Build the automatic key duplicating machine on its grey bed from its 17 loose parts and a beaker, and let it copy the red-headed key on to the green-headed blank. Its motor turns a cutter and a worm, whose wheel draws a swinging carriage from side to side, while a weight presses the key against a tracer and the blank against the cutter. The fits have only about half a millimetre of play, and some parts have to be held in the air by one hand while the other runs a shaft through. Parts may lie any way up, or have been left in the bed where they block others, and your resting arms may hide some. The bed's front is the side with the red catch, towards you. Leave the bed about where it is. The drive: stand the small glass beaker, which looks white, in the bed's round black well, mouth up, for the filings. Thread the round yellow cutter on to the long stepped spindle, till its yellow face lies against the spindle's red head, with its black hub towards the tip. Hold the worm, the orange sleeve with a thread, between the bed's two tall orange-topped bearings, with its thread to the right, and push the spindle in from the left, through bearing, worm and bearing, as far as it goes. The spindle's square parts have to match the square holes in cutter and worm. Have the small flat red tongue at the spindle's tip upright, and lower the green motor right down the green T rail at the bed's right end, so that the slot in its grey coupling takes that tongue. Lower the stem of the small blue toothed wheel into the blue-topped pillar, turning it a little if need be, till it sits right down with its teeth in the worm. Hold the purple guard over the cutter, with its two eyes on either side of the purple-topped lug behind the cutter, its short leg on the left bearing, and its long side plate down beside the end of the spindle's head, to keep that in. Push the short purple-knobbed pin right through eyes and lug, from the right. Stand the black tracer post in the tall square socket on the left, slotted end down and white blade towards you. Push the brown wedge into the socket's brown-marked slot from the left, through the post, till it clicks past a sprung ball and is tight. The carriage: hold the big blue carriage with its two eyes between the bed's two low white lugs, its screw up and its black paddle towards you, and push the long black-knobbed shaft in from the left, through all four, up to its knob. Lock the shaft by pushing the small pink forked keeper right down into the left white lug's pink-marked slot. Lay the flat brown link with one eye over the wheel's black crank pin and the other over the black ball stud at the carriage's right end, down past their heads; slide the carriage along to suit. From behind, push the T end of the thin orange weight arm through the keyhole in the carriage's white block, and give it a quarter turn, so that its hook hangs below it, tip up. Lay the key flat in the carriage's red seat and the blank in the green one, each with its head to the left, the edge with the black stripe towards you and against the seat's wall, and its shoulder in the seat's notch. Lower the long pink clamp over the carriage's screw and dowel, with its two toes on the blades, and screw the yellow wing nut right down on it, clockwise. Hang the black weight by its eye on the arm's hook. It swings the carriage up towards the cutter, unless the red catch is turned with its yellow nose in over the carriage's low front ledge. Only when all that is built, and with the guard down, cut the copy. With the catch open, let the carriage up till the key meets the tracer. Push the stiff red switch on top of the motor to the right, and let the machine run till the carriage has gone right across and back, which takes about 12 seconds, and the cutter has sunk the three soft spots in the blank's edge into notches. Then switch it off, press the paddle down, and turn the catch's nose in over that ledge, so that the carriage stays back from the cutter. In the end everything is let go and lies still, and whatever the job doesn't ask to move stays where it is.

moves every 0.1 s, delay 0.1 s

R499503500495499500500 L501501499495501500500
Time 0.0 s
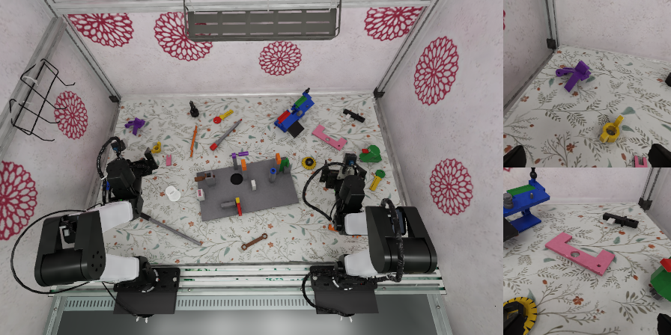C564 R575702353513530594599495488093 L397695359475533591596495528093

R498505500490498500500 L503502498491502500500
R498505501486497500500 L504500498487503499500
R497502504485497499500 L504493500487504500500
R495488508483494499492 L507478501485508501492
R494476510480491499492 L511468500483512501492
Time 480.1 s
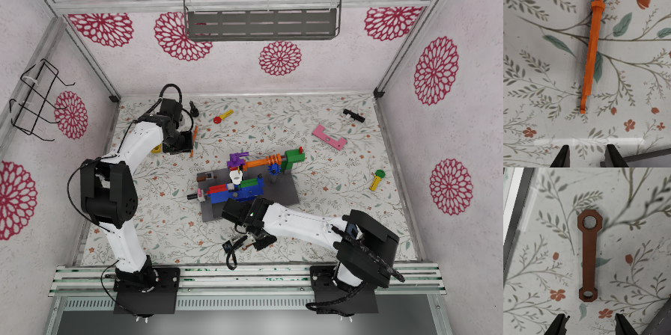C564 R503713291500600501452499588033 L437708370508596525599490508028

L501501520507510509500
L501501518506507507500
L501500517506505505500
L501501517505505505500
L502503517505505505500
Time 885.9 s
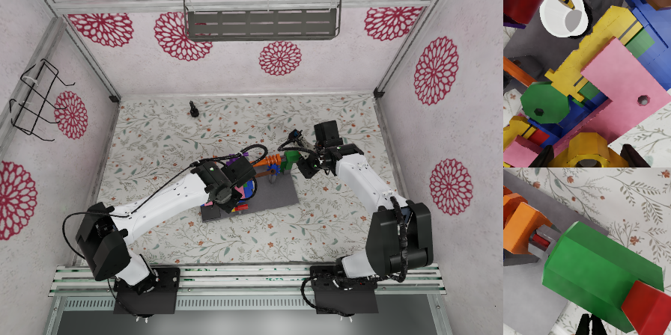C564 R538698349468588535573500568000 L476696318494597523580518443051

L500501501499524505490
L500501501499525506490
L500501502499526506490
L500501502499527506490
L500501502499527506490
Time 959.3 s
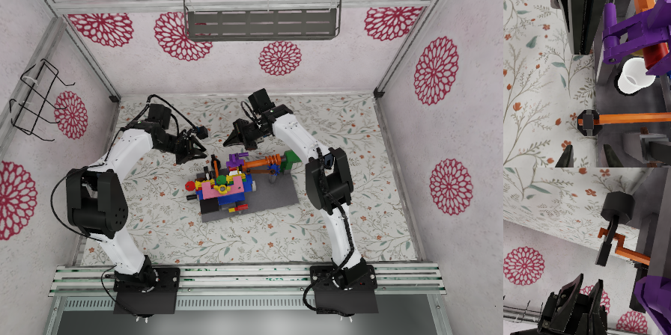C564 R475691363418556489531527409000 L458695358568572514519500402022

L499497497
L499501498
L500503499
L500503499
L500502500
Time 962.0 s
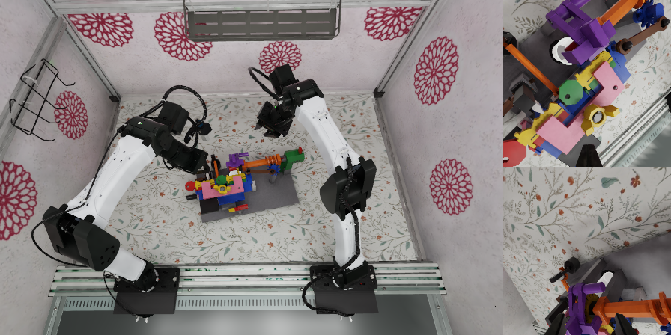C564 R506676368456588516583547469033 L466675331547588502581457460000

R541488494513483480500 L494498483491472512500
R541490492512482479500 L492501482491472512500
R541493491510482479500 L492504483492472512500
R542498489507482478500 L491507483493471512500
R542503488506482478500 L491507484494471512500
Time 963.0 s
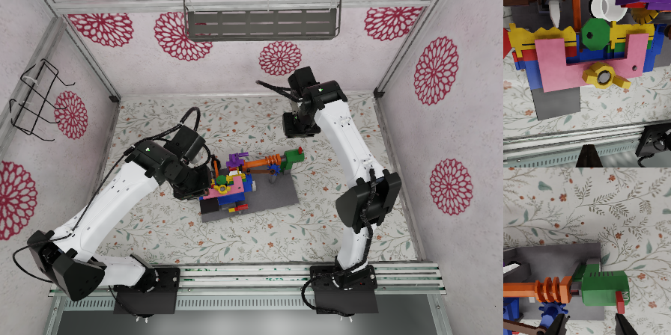C564 R531674362488596524599508514033 L467677314530595504593470521000

R516512495501495492500 L496511505504488505500
R513510495500497495500 L497509505504492505500
R510508496500498497500 L495508505504495505500
R510508494 L494509503504496505500
R509508493499500497500 L494509502504497505500
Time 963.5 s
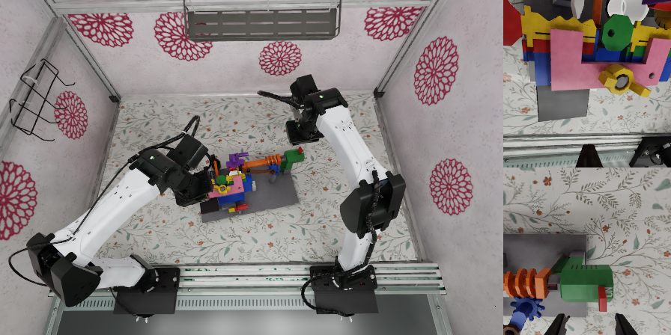C564 R535678359493597522598502521033 L466681313528596505591472531000

R509508493 L494509502504498505500
R508508493499501497500 L495508502504498505500
R508508493498500498500 L495508503503499505500
R507506495 L495505504504499505500
R506504496 L496503505504499505500
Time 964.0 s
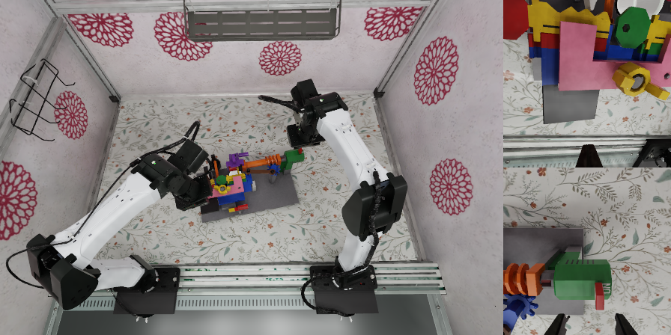C564 R536680357495598521598501521033 L465684311527596505591473532000

R506503496 L496502505504498505500
R506503496 L496502505504498505500
R506503496 L495502505504499505500
R506503496 L495502505504499504500
R505502497 L496501505503499504500
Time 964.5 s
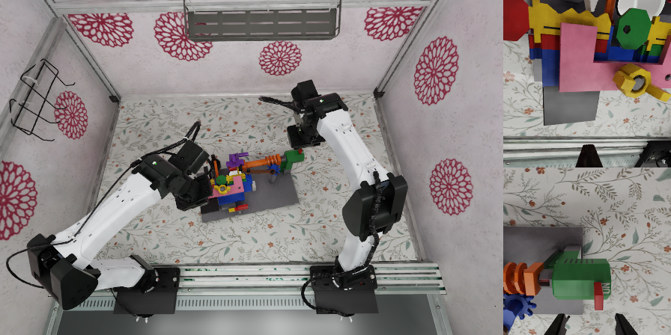C564 R537681357495598520598501521033 L465685311526596506591474531000

R503501499 L497501503502499503500
L498500502
hold
hold
hold
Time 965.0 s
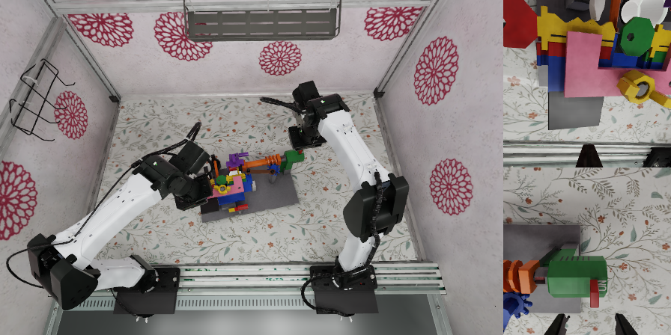C564 R538681357496598520598500521033 L464685312523597508592476532000

hold
R500505502501501500500
R499510505502500500500
R499514504
R499515504
R501512502
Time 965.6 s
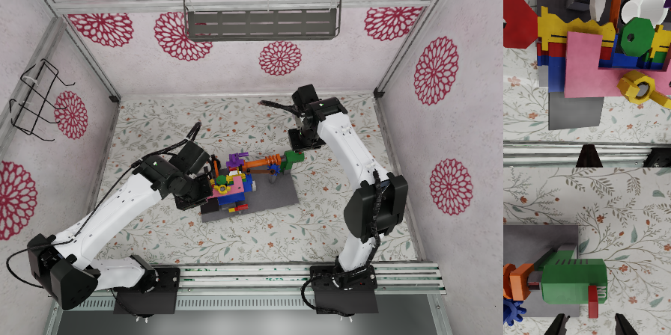C564 R538685357496598520598499521033 L464685312523597508592476532000

R502509501501500500500
R505503503
R507500504
R509499504
R509500502
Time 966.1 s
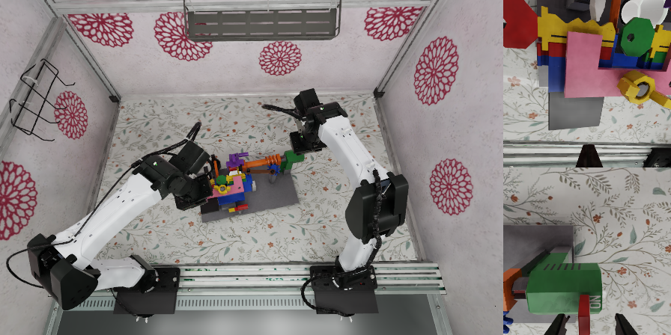C564 R540688357497598520598499520033 L464685312523597508592476532000

R509500502
R509500502
R510499502
R512499503
R513499503
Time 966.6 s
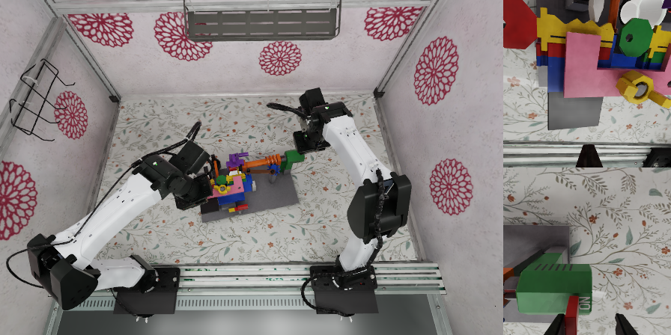C564 R542688357494598520598501522033 L464685312523597508592476532000

R516499503
R519499504500502498500
R520499504500503497500
R520499504501503496500
R519499503501503495500
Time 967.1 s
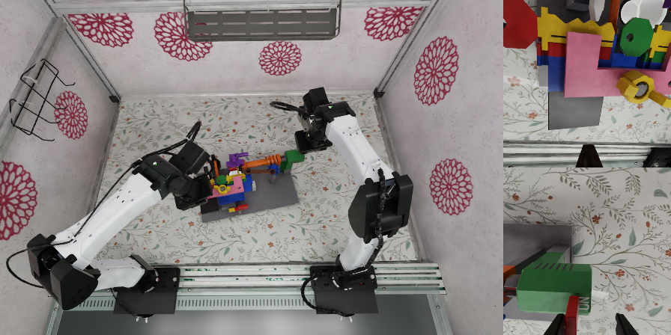C564 R542688357491598519597505523034 L464685312523597508592476532000

R518499503501503495500
R518499503501503495500
R518499503501504495500
R518499503501503495500
R516499503501503495500
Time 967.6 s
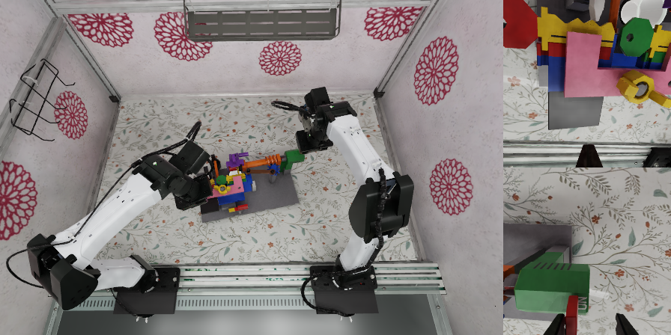C564 R543688358490598519597505523034 L464685312523597508592476532000

R512499502501502495500
R502499500
R502499500501500497500
R502499501501500497500
R502499501500500497500
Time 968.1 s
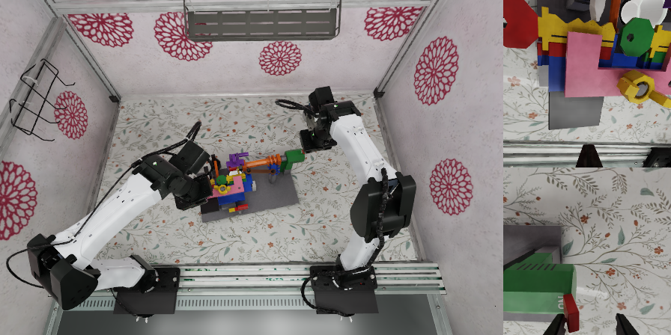C564 R546688358493598520598503521034 L464685312523597508592476532000

hold
hold
R502500501
R502500501
R502500501
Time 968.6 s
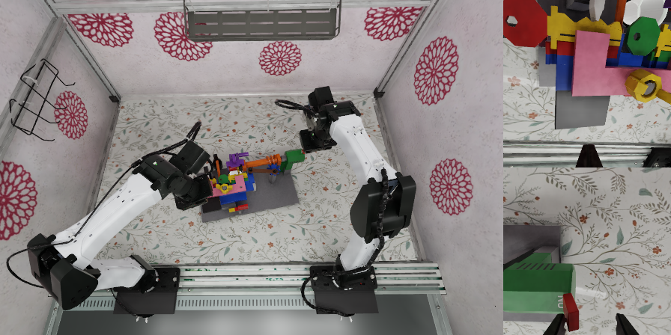C564 R546688358494598520598502521034 L464685312523597508592476532000

R502500501
R498501500
R494501499500501498500
R492501499
R492501498
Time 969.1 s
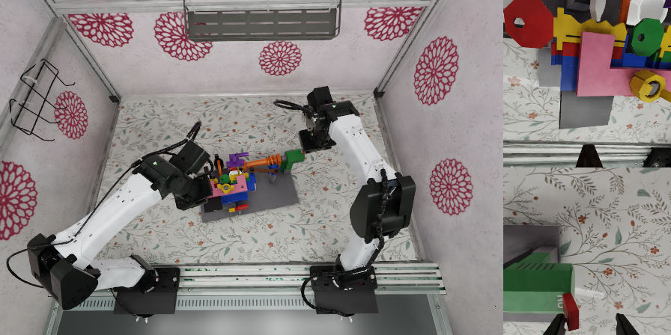C564 R546688358496598521598500522034 L464685312523597508592476532000

R490502498
R486502497499501503500
R483502496498500503500
R482503496498500504500
R483503497498500505500
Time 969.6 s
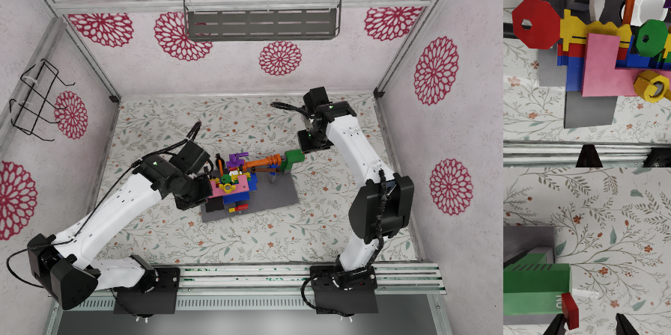C564 R546687358500598522598495521034 L464685312523597508592476532000

R483503497498500506500
R483503497498499507500
R482504497498499507500
R482504497498499507500
R483504497498499507500
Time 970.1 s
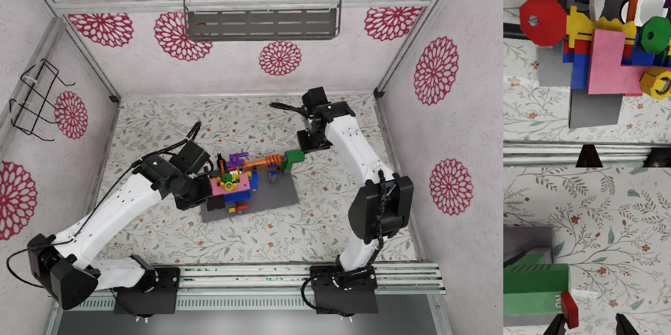C564 R546687358502597522598494520034 L464685312523597508592476532000

R484503497498498507500
R486503497498498506500
R487503498498498506500
R488503498498498505500
R490503498498498504500
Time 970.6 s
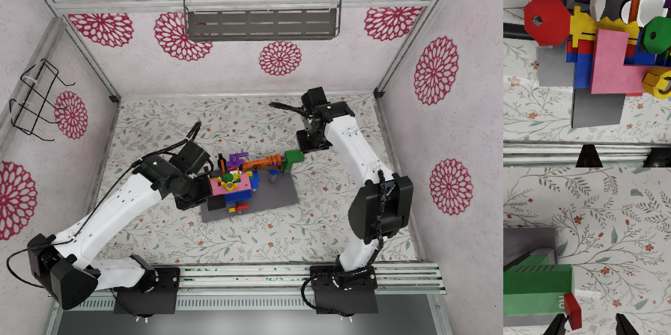C564 R545687358500598522598496519034 L464685312523597508592476532000

R493503499498499503500
R497503500
R499503501
hold
hold
